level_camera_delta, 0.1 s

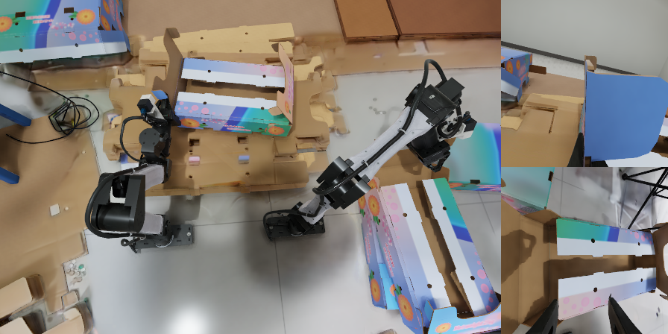R 504 688 286, 57 74 -36, 10 -49 -87, 46. L -253 772 537, 2 -15 99, 97 -25 -6, 3. Camera 1017, 3 93 36, 100 -3 0

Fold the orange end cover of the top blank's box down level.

R516505532499495495494 L500500500500500500497
